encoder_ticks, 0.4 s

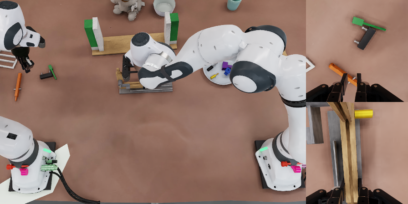R joints 54 40 4 -99 -5 138 -29, 345 35 20, 0 -1 -100, 100 1 0, 24. L joints -21 -1 25 -147 17 135 35, 391 592 103, -19 18 -97, -69 -72 0, 21. Camera -298 -1 1232, 41 1 -91, -1 -100 -1
2663,2502,2094,921,1996,3616,1720,24,1805,2041,2329,370,2244,3589,2445,21

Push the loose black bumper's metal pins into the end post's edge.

2663,2502,2094,921,1996,3616,1720,0,1790,2014,2313,356,2285,3588,2503,22
